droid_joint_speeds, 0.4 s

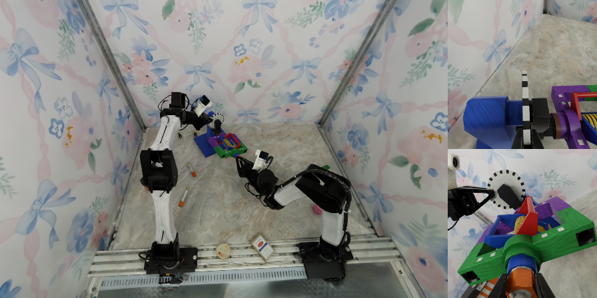R joints 46 114 40 75 18 45, 374 12 152, 88 47 1, 34 -61 -71, 24. L joints -4 129 124 -42 47 38, 555 146 237, 41 -77 -49, -88 -47 0, 5. Camera -123 113 859, 62 -3 -78, -5 -100 1

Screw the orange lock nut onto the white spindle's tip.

[0.01, -0.02, 0.00, -0.04, 0.03, -0.02, 0.80, 0.00, -0.01, -0.02, 0.01, 0.00, 0.00, 1.00]
